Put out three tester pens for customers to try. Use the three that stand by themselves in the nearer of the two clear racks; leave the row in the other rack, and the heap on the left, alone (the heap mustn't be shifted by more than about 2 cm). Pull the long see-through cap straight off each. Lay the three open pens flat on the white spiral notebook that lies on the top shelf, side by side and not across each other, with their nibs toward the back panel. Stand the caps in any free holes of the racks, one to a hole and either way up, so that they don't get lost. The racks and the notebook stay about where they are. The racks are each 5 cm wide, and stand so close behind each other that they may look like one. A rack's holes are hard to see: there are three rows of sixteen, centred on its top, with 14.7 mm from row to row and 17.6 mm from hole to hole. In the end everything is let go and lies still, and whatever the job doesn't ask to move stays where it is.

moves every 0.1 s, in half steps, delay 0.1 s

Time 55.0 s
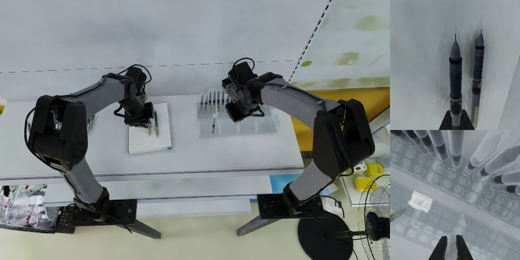C563 R534691362488596523588500548012 L453701357521598498597480513009

R500510510 L499512494
R498506516 L500504500
R499502524
R497494524
R497492522
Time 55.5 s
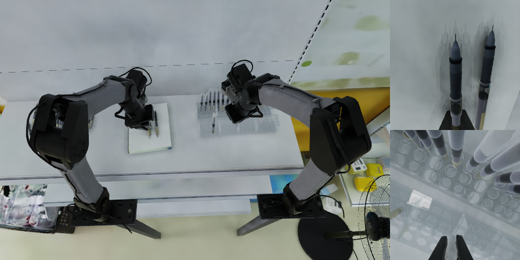C563 R534694362489597521588500548012 L453704357520598497597480513009

R496490518
R496490518
R496490518
R496490518
R497490516
R497490514
R500490510
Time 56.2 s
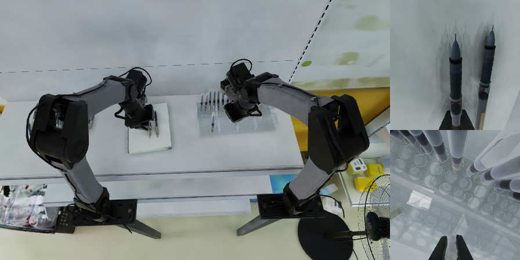C563 R533694363489597521587500549012 L453704357521598496597480513009

R500494508
R503496505
hold
hold
hold
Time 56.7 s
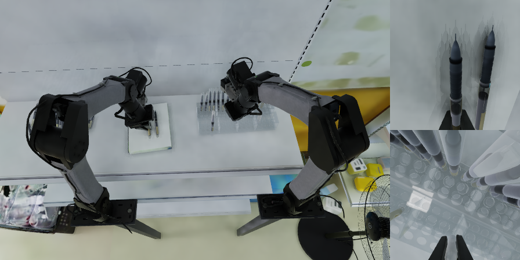C563 R533693364488597523587499549012 L453704357521598496597480513009

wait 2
R498502500503500503490 L500500498498500502514
R498506502507500506490 L500500498498500502510
R498508500512500511490 L500500498498500502508
R502512492515500516490
R503510486518500518490 L496466507519510496500
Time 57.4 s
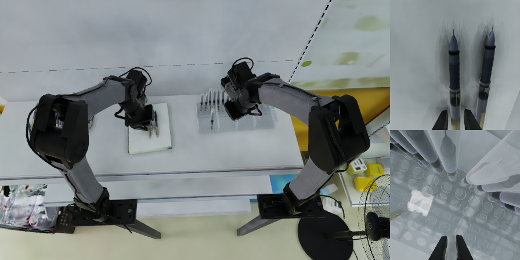C563 R533694365486595526588500548012 L453704357521598496597480513019

R498502489522500521490 L492434517539522492500
R496502491522500521490 L506402520562528489500
R496504491520500521490 L523378528582532483500
R496506489516500520490 L562384518590532483507
R494504488513500517490 L591402506590532483507
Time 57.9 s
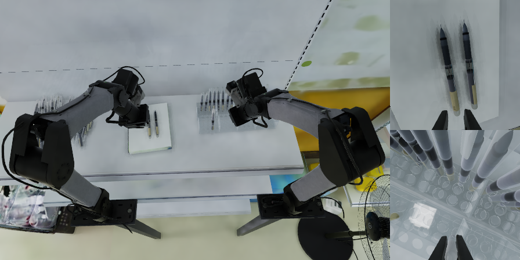C563 R534696364477590538588502547012 L453693355526595515596474497020

R494502488508500512490 L614414495589532485510
R494504488502500509490 L613412497590528483506
R497504487499500506514 L613400501593522478508
R497504487499500506514 L612390502594518472506
R497504487499500504511 L615382501596516466509
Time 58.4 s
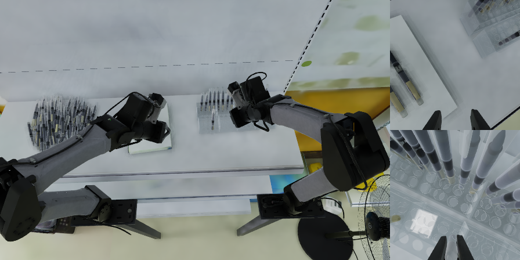C563 R534697365474587542588504547018 L474685345543580542587476457034

R497504485 L615374497595516462506
R503478468501492504500 L617370489593518461508
R509450453503484503500 L615366483591520459506
R476430450514478503512 L599392481575518466507
R444428449518474500512 L581426479559518476500
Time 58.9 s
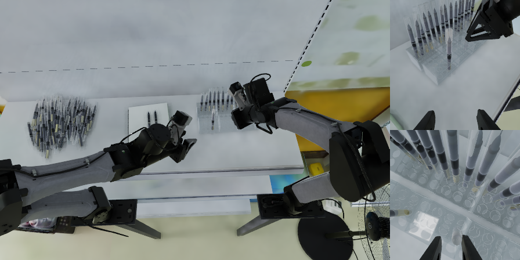C563 R534691362469584545587505550027 L496676335564551557570492429047

R418456447515472497513 L548442494541506481500
R409476451511474496507 L525440506529500480500
R432488485507486495500 L513436515521494478500
R447486517505498495500 L509440514517492479500
R453488545503504497500 L508444512515492479500
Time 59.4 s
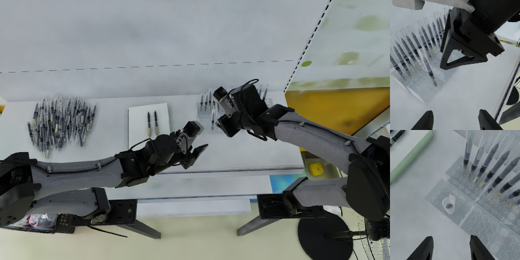C563 R519683353457579545575503566042 L503674332570542558563502423050

R453490555503504497500 L508446512515492481500
R467492540 L508450510513494480500
R480492526505504497500 L507458506510496484500
R488490516507502497500 L505468503507498487500
R489490514507502497500 L502478500504500491500
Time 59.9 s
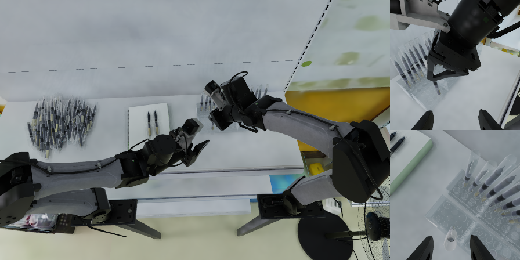C563 R514683358458580544575503566042 L504670334570535562566502425050

R489490514506502499500 L500486500
R489490514506502499500 L500494498
R489492512
R492496510 L498506500
R497498505 L498506500
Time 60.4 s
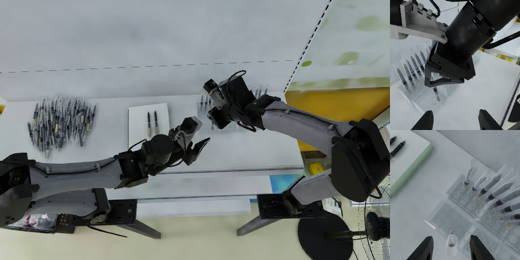C563 R513682360459579546575501566042 L504667334571531563566501425050

L498506498
L500502498
hold
hold
R500500500500500500460
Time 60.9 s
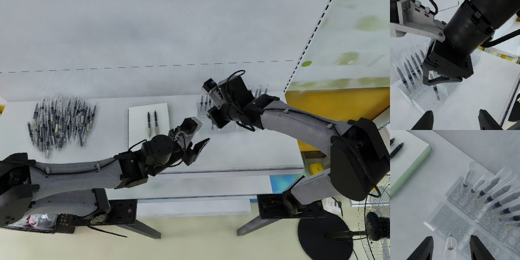C563 R512682360459578547576500565042 L504667334571531563566501425050

R500500500500500500460
R500500500500500500481
R500500500500500500489
R500500500500500500490
R500500500500500500490
R503498497497500497490
R504496493495500495490
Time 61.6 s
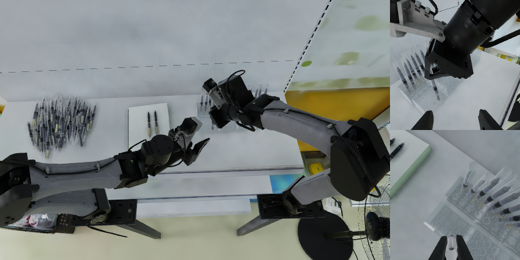C563 R512681360459578547576500565012 L504667334571531563566501425050

R505486489493500494490
R506482483492500492490
R508474481490500492490
R510468482490500492490
R512460482489500493490
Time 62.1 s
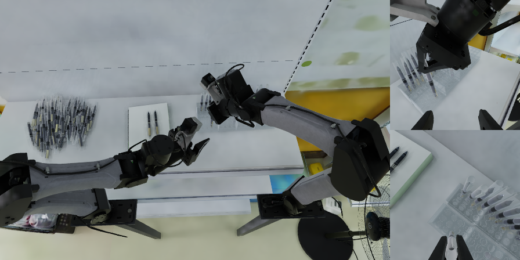C563 R511675361460578548576500565012 L504668334571532563566501425050

R512456482491500494490
R514458483491498494490
R514460483491498494490
R523456470493498496490
R534454458495498497490
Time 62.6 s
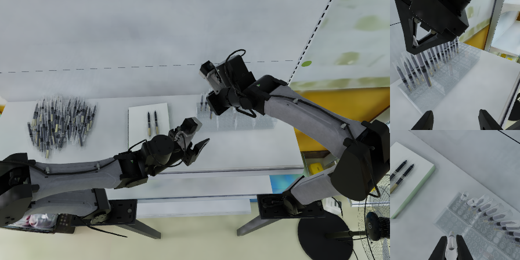C563 R510664363459577548576500565012 L504668334571532563566501425050

R550454440498498500490
R559442427503498505490
R562456424505498507490 L502494502502500498500
R560488423502498502490 L503490503503500497500
R546526443495498497490 L525488518509500486500
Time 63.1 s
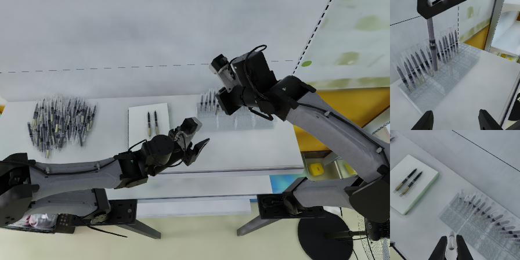C563 R516650355454571554576500565012 L504668334571532563566501425050

R531538462490498492490 L544488534517500477500
R518536475489498493490 L566500554525500473500
R515532479489498493490 L574508564527500469500
R515530479489498493490 L572496565525502471500
R515530481489498493490 L570470561523502472500
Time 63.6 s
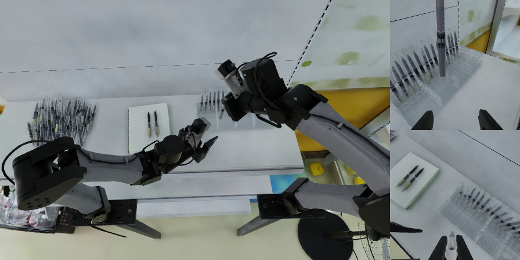C563 R519651351454571554576500565012 L512676340571526565567503426050

R514524483491500494490 L571444557520502474500
R511514486 L566452554515502479500
R506504491 L543474536509502488500
R503498497 L524494522505502495500
L512500511
